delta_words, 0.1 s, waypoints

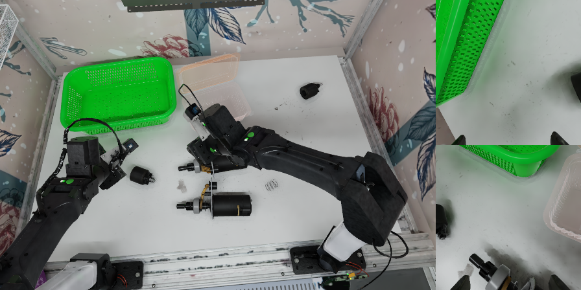R -64 707 364, -55 74 40, 69 12 72, 66. L -328 741 325, -12 78 62, 58 56 -59, 70. Camera 847, -1 89 45, 100 1 0

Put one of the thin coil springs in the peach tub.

R right 63 up 2 away 5 tipnear 4 cw 3 tipright 10 open 1 L right 11 up 7 near 8 tipnear 6 cw 6 tipleft 5 close 1
